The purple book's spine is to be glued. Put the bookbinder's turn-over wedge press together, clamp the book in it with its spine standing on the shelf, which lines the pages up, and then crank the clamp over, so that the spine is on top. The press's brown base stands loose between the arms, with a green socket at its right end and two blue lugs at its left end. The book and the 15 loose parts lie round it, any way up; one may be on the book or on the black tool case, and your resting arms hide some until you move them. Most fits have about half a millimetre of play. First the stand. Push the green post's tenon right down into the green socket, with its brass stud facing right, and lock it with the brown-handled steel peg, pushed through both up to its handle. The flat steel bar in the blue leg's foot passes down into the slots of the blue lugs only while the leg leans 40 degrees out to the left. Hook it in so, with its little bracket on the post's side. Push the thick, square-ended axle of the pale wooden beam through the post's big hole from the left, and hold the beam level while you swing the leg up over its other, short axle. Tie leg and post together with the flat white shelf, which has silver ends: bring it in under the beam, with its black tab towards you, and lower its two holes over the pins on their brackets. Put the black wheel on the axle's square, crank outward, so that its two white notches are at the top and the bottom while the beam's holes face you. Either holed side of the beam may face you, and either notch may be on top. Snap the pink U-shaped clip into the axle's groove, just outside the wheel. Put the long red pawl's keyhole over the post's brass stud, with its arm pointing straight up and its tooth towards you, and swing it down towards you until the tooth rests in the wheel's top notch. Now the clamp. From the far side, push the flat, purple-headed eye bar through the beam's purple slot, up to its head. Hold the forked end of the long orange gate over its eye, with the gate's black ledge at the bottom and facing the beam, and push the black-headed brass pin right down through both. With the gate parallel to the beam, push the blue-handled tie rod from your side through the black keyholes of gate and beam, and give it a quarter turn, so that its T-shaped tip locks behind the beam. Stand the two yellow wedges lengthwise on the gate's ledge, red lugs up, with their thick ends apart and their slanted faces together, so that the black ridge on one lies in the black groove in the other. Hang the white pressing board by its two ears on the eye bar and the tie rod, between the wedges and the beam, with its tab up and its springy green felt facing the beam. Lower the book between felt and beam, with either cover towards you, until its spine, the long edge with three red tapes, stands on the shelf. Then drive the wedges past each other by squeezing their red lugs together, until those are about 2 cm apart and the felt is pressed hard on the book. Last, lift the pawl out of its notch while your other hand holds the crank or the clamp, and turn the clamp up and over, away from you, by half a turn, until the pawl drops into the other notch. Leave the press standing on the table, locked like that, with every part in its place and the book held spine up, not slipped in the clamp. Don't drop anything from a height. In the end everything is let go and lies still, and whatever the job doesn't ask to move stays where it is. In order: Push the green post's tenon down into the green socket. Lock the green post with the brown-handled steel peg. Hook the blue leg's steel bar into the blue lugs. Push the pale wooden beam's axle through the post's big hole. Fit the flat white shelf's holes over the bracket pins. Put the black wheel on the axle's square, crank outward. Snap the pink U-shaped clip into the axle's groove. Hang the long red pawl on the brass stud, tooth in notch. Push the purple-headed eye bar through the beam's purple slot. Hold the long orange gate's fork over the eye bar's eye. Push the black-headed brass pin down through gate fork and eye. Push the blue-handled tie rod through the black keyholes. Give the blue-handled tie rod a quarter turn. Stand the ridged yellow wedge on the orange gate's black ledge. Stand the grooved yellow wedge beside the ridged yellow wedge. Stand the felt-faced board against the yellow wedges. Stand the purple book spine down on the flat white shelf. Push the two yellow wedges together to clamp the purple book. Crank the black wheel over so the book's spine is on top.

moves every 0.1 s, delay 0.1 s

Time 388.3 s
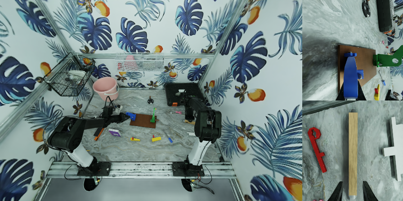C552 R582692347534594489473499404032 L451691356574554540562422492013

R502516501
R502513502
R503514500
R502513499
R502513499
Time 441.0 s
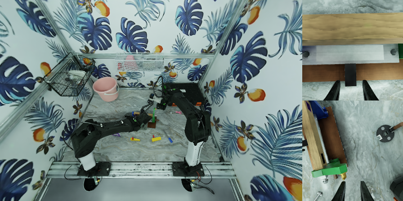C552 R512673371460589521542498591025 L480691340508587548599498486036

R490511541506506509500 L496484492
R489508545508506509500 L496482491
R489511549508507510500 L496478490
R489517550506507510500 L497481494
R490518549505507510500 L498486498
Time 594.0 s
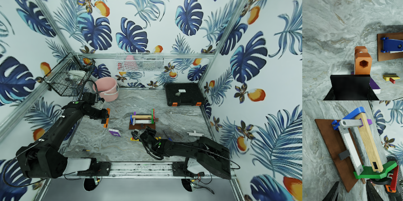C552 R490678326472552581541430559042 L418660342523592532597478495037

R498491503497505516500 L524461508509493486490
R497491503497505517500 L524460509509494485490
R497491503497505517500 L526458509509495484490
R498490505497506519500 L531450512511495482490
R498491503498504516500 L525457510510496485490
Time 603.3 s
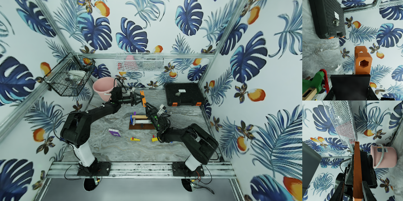C552 R490643357454481587481597511029 L484645371596514524516401493037

R494506508497499499500
R495506507497499499500
R494506508497499499500
R496506506497499498500
R496506506497499498500
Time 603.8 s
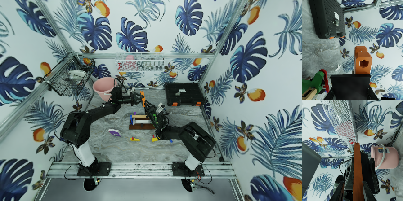C552 R488643360453481586481597511029 L484645371596514524516401493037

R495506507497500498500
R495506507497500499500
R496506505
R497507504
R498507502497500499500
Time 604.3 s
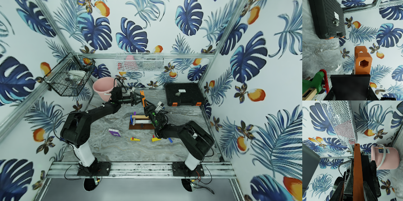C552 R487642362453481586481598511029 L484645371596514524516401493037

R499507502497500499500
R499508501497500499500
R499508501497500499500
R499507501
R500505501
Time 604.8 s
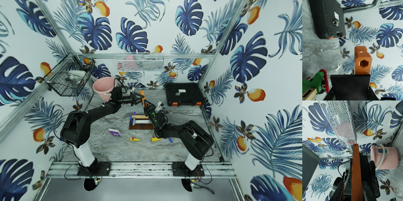C552 R487643362453483586481598509029 L484645371596514524516401493037

R500503501
hold
hold
hold
hold
R500499500501500500470
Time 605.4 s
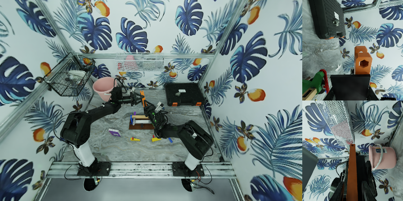C552 R486644362452484587482598508029 L484645371596514524516401493037

R500499500501500500470
R500500500500500500486
R500500500500500500486
R500499500500500500486
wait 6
L500500500500500500514
hold
hold
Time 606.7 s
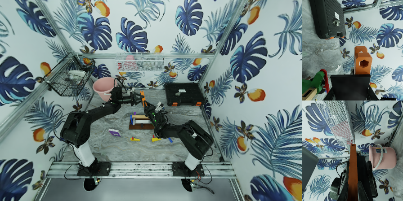C552 R486645362452485587482598507014 L484645371596514524516401494049

R500498499 L500500500501500500487
R501497499 L500500500500500500487
R500497499 L500500500500500500492
hold
hold
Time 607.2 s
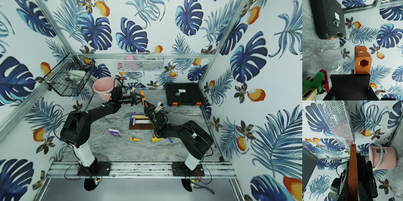C552 R486644362453484587482598508014 L484645371596514525516402494038

hold
L500500499500500500517
L500500499500500500517
L500500499500500500510
hold
hold
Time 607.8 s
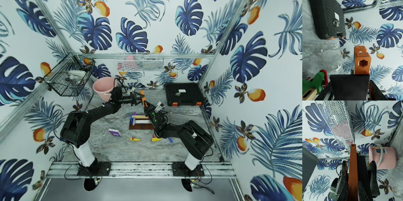C552 R486644362453484587482598508014 L484645371596514525516402493054

hold
L497500499500500500511
L494500499500500500511
L489500498500500500506
L486501497
L487502498
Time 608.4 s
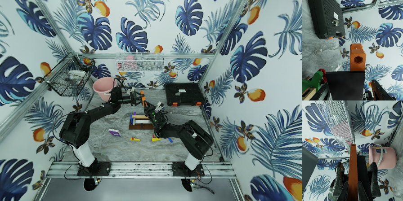C552 R486644362453484587482598508014 L483644370596513524516402492064

L486502499
L487503499
L486504498
L486503499
L486503498
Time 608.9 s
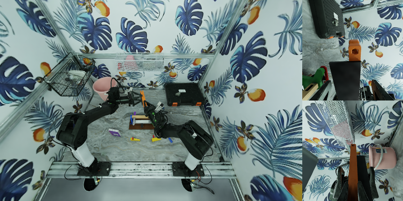C552 R486644362453484587482598508014 L479643369596513524515402492064

L487504498
L488505498
L491506499497500501500
L493506500497500501500
L495507500497500501500
